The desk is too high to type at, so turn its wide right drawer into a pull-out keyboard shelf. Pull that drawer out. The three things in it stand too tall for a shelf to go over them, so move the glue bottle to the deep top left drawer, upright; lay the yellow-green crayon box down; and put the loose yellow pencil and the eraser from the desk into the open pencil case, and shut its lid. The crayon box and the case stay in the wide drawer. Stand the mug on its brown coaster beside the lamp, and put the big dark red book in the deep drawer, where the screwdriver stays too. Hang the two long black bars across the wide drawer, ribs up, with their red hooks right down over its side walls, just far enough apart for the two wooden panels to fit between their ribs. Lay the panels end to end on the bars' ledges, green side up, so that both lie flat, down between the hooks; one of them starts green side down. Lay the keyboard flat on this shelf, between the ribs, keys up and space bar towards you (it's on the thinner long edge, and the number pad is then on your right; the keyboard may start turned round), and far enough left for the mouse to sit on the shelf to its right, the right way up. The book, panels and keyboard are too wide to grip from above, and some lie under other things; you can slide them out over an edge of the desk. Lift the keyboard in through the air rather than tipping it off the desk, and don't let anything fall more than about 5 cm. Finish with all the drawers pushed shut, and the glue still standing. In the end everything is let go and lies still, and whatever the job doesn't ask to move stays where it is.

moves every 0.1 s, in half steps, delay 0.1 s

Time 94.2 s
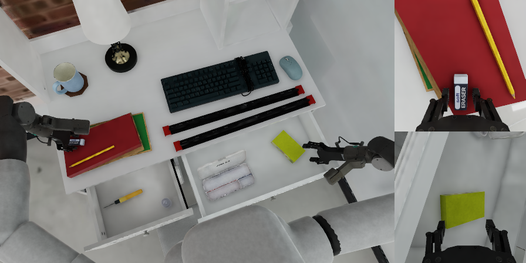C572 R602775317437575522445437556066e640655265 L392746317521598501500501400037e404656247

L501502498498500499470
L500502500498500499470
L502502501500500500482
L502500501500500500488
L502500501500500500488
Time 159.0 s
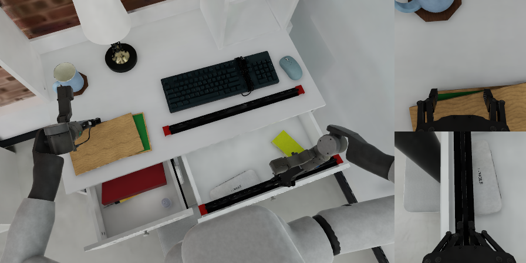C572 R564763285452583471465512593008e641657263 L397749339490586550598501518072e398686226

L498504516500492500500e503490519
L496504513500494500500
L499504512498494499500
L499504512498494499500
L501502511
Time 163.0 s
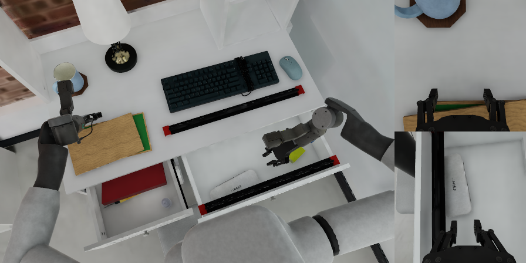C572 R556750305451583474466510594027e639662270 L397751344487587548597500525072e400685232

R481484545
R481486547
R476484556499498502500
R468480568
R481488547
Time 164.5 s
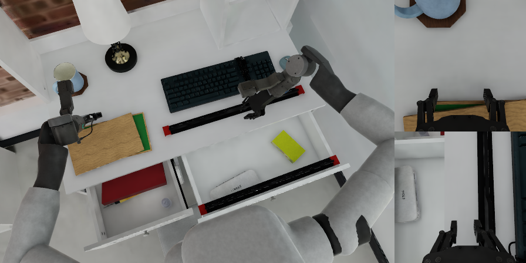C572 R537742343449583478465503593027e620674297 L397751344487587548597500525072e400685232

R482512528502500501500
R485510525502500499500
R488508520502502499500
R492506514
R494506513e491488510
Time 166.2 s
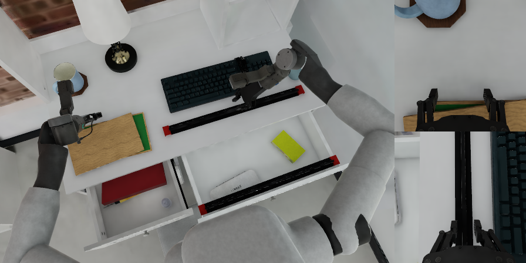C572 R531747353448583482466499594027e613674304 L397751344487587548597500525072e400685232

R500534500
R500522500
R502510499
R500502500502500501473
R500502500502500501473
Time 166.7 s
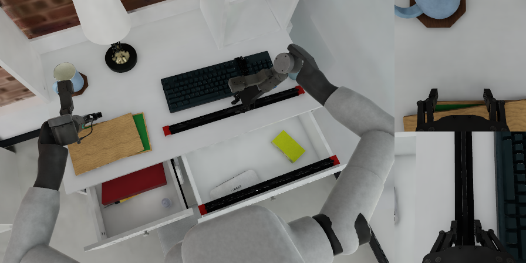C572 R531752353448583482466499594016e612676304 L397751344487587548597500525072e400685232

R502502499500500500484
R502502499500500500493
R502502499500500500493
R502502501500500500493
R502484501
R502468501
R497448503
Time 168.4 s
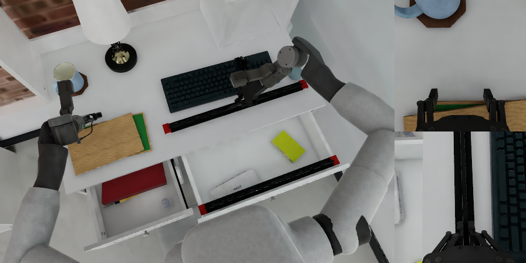C572 R531742353448584482466499594008e614671303 L397751344487587548597500525072e400685232

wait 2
R500500477501498498493
R503502453501496496493
R516508436
R525514432501496498493
R527516433
R532518436503500503493
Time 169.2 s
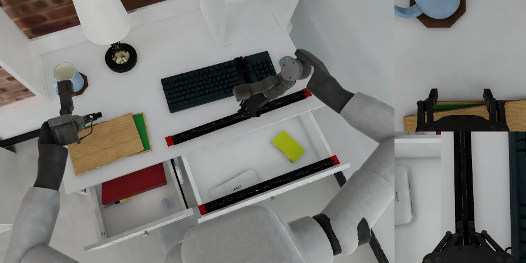C572 R535743339450584482464498593008e623669295 L397751344487587548597500525072e400685232

R540520439505502505493
R542522441503502505493
R534534445507500504493
R532544451510500503493
R530546452508498500493
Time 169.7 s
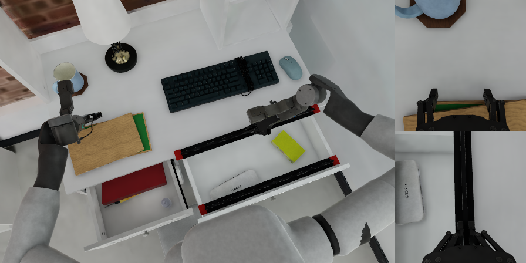C572 R543749328445583489466490593008e632667284 L397751344487587548597500525072e400685232

R517528469
R510526486502500501493
R509532498
R515536498
R511530497500500500493
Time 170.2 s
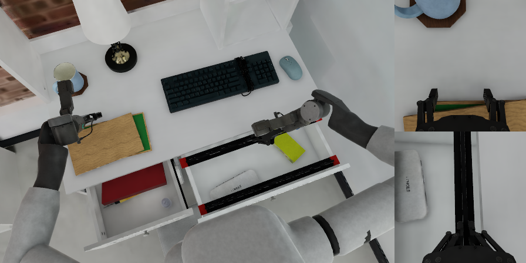C572 R547756324445583492465486593008e635667279 L397751344487587548597500525072e400685232

R507522498
R507520496500498500493
R507518498
R505518497
R505518497502500501493
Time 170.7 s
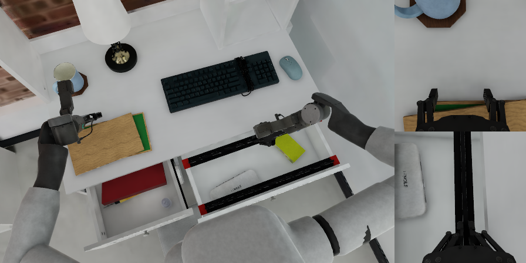C572 R548761325444583493465485593008e634667279 L397751344487587548597500525072e400685232

R505516497
R504510495
R503506497
R501504496
R501504496
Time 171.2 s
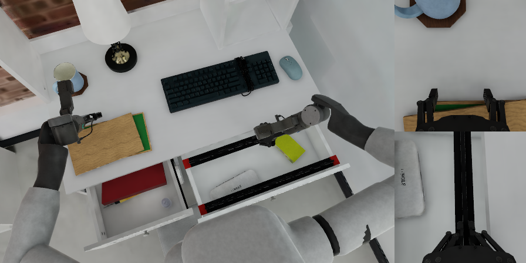C572 R549763325444583494465484592008e634668280 L397751344487587548597500525072e400685232

R501504496
R501504496
R501504496
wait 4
R500510500
R498522499
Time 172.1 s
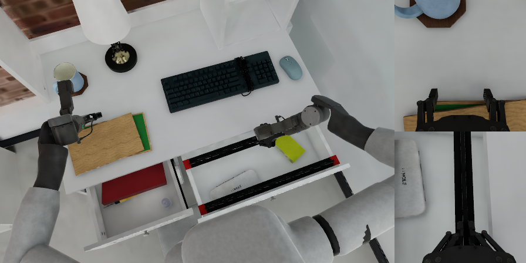C572 R549764324444583494465484592008e634668280 L397751344487587548597500525072e400685232

R500526500
R501522498
R502512501
R502504501
R500500500499500502514
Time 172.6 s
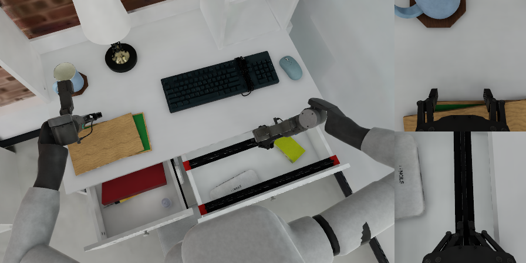C572 R549768324444583493465484592008e633669281 L397751344487587548597500525072e400685232

R500500500499500502508
R502502501498500499506
hold
hold
hold
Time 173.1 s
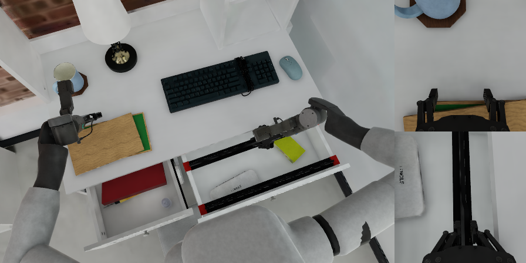C572 R549768324443582493465484592016e633669281 L397751344487587548597500525072e400685232

R502482501
R500464500
R499446504
R499436502
R499458502
R498486501
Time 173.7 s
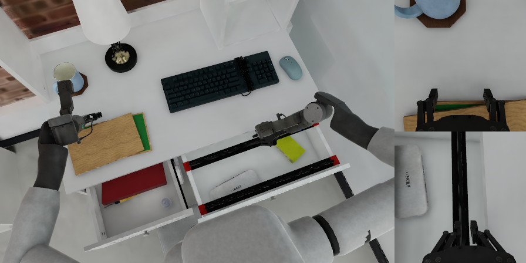C572 R549757324443582493465484592016e635666278 L397751344487587548597500525072e400686232

hold
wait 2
L501510498
L502522499
L503534497
L505538495
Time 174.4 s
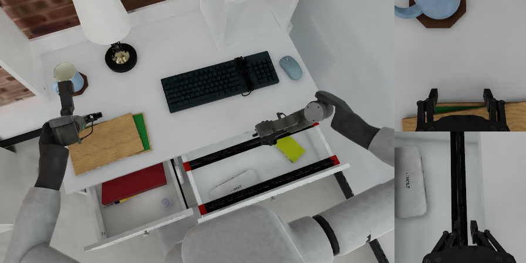C572 R549757324443582493465484592016e635666278 L397753344487586549597500525072e401686232

L503528497
L501518496
L502510486
L507508475
L505506460500490500500
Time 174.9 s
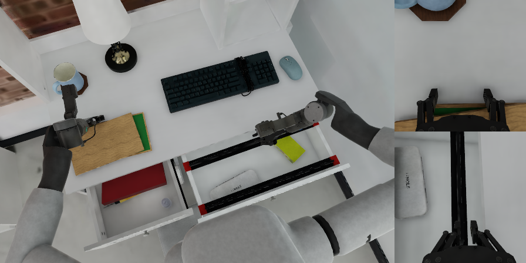C572 R549757324443582493465484592016e635666278 L398757342487587548597501525072e401688230

L501502452500482500500
L502506440498478499500
L506510435498478499500
L511512432498478499500
L513512431496476499500
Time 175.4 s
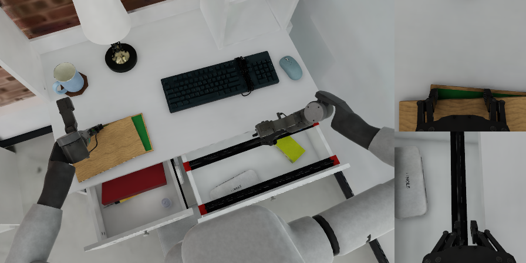C572 R549757324444582493465484592016e635666278 L397756329477586546589500545072e398688221

L517512432496476499500
L518512435498478499500
L522512438499480498500
L521512439497480497500
L521512448496484499500
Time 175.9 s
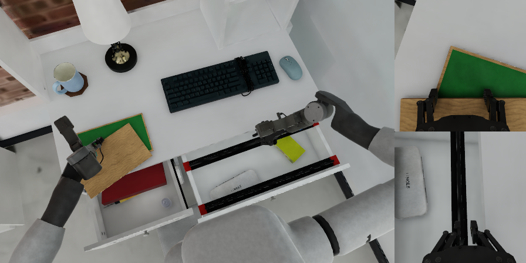C572 R549757324444582493465484592016e635666278 L400756316468586541578500562072e397688213

L523512455496488499500
L516512471496494499500
L510512486
L504496493
L499480498
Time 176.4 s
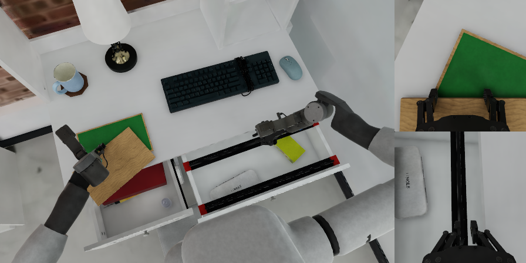C572 R549757324444582493465484592016e635666278 L402756310465586537573500568072e397688211

L494462507
L488446513
L492464508
L496486505
hold
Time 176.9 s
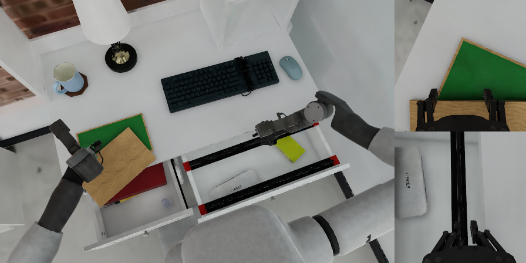C572 R549757324444582493465484592016e635666278 L401748311465586537573501568072e396685210

Le498490501
R509490521498512499500 L497494474501504488500
R517482542494522498500 L493486450502508478500
R525476559494528498540 L484480433501506475460
R526474563496530499540 L489482428502506471460
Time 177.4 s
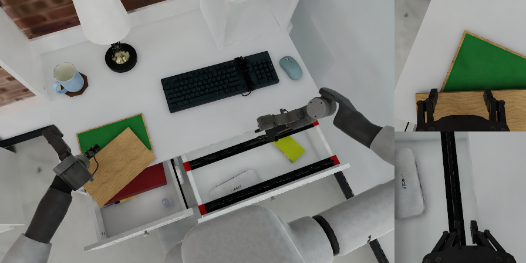C572 R552754331444583497478489597028e636666277 L401746303480590539576489564060e394677201

R521480550499522498540 L487486442502504480471
R523482552497524497526 L488488440504500478489
R529480560494530498514 L498488435508500471500
R521482550498522499505 L489492445503500480500
R522482548498522499500 L492498446505500481500
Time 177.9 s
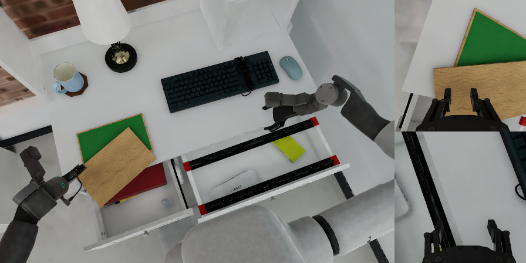C572 R558750343446584506499493600071e636665278 L400742291500590544574470561031e396662184

R527482558494528498500 L497496445511498474500
R523484550497522497500 L489500449507496481500
R521484550499522498500 L492504456509496482500e519452476
R527484558497528497500 L500504456515498475500
R524486548499522498500 L493510459509498484500
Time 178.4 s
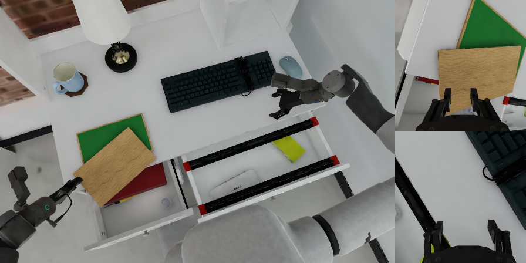C572 R566746356451586515524497597072e635665280 L400739280520580556564446554031e401649174

R524486548499522498500 L493512465511498482500
R531486559497528497500 L498508470519500476500
R525486551499522498500 L492512471513498485500
R524490548499522498500 L492512475513500485500
R529492558497528497500 L498510477519502476500
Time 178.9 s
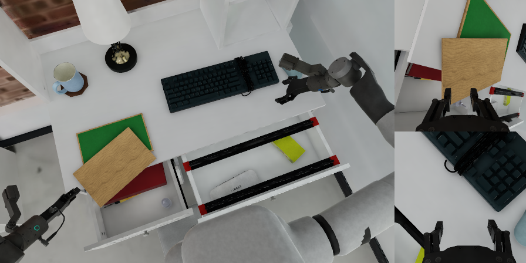C572 R573744368457588522544499590072e632666283 L400740274533567566555429544031e403646173

R524492546497522497500 L495514480513500483500
R524494548497524497500 L495516482513500483500
R531496559497530495500 L498510485521502477500
R521496543499520498500e484516520 L495516482511502484500
R521500545497522497500e481520524 L496518484511502482500
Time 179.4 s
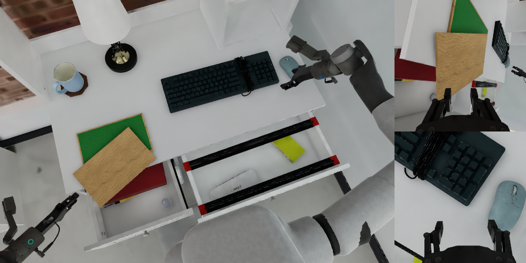C572 R580743381466590528563500578072e628668289 L400742270545550574542415531031e400651176

R527508558493532494500 L497512489522504475500
R516504540497520497500 L497518487513502485500
R514508537497520497500 L496524491510500486500
R521514550495530496500 L500522494517502478500
R511510536499520498500 L502526492511502484500
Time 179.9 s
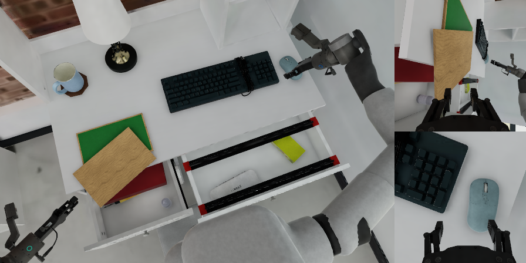C572 R586745391476593529578500563072e623671295 L400744269554530579528405516031e397660181

R508508523498512499500 L502534501
R507510519496512499500 L503538505
R503510519499512498500 L507538504
R501506517498510499500 L505530504
R501508511498508499500 L503524503
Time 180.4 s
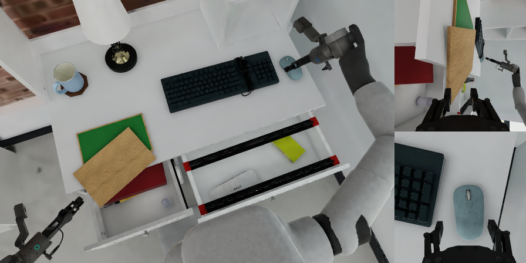C572 R588748397482594530586500552072e617673300 L401752270556525579524404513031e395669186

R501504511 L501520502
R500504508500504500500 L502516501
R500504508498504499500 L502514501
R500504508498504499500e489490511 L502516501
R500504508500504500500e491488510 L502516501
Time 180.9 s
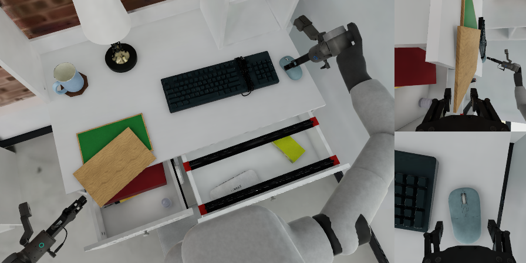C572 R589749398483594529588500548072e615674302 L402756271556525579524404513031e395672188

R504504507 L501512498
R501502504 L499506498
hold
hold
hold
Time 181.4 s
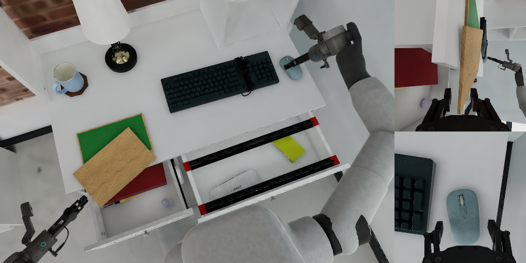C572 R589749399484594530588500547072e614672303 L402758271556525579524404513031e395674189

hold
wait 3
L512502516
L522504531
L532500542
L531500546
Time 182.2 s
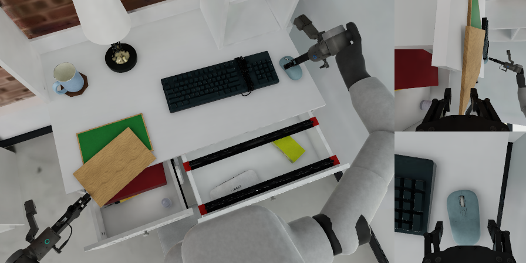C572 R589749400484594530588500547072e614672303 L405759275555526579524404514031e395674189

L521498529
L509496511
L499496504501500502470
L499496504499500502470
L499496502500500500483
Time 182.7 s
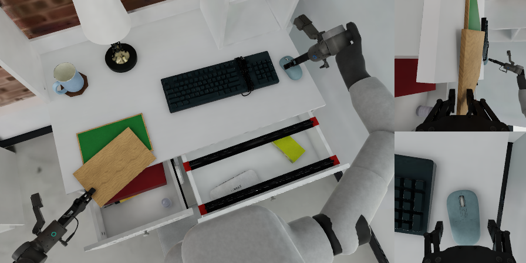C572 R589749400484594530588500547072e614672303 L408759279556525579524404514013e395675190

L500500500500500500488
L500502500500500500488
L500502500499500502488
L500486500507500496490
L500470500513500491490
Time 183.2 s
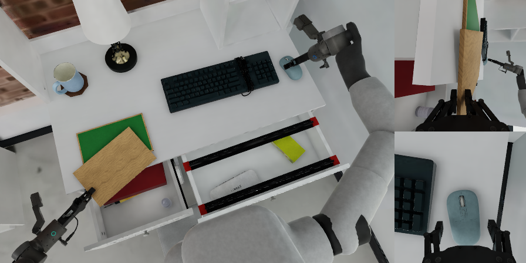C572 R589749400484594530588500547072e614672303 L408758279556524580524404512012e395675190

L501464498516500488490
L501462498518500486491
L499462498518500486493
L496460499518498488494
L498474499510498493495
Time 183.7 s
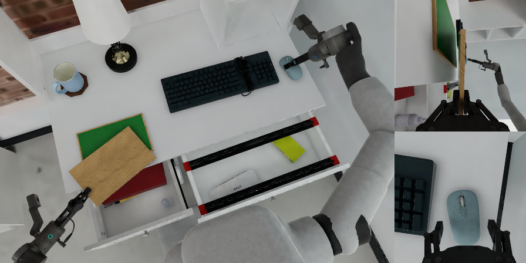C572 R589749400484594530588500547072e614672303 L408748279557505582513401497006e395677191

L500492500503500497495
hold
hold
L502496501
L502496501
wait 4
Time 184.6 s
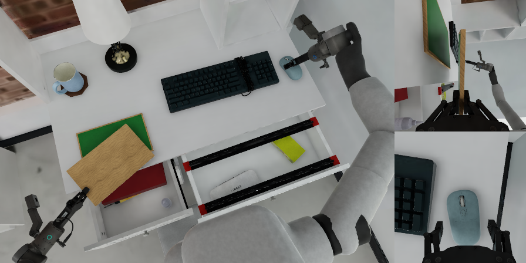C572 R589749400484594530588500547072e614672303 L408746279557501582511401494006e395677191

L524490503508506508495
L548480505515510515495
L561476511520512518495
L565476514523512521495
L549480512517508515495
L549482512517508515495
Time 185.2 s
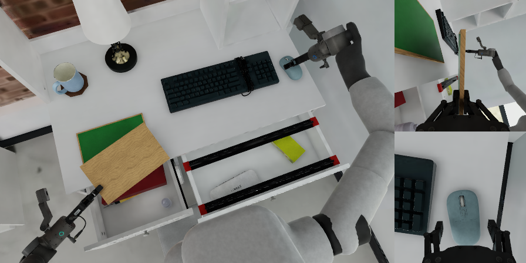C572 R589749400484594530588500547072e614672303 L421742281564498577523405478006e395676190

L560484515521510521495
L550484514517508513495
L550486514517506513495
L560488517522508519495
L553488513519508514495
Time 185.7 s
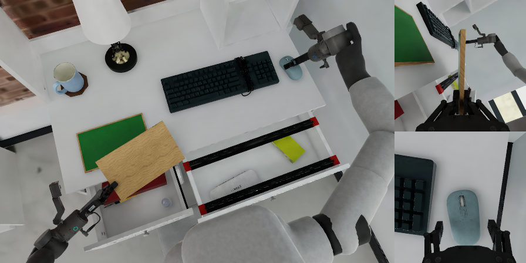C572 R589749400484594530588500547072e614672303 L434739283570497571535415462006e395676190

L551490517519506514495
L561492519524506519495
L550488514519506514495e504518499
L548490514519506514495e506522500
L560496517524506517495
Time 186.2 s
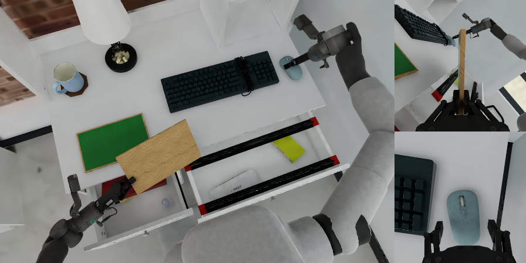C572 R589749400484594530588500547072e614672303 L449737287575495565545431443006e396680192

L551494512518504511495
L548494514518504511495
L560496517526506518495
L546492515520504512495
L545492517520504512495
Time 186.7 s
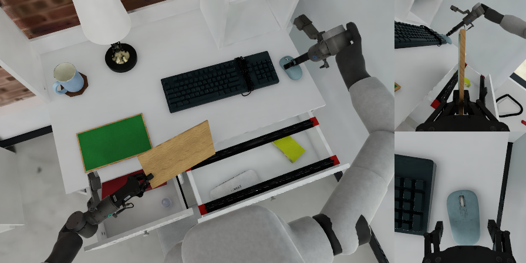C572 R589749400484594530588500547072e614672303 L463737290579494561549448430006e397685195

L559496519526506518495
L546492513520504510495
L544494514520504512495
L557500518528506518495
L542492514518504509495
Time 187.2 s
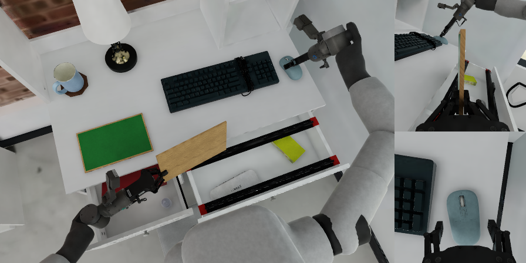C572 R589749400484594530588500547072e614672303 L475737293583494555551470420006e398691199

L540494513518504509495e512526510
L556498516528506518495e517536515
L565496518532506517495
L564496518533506516495
L563498520533506516495
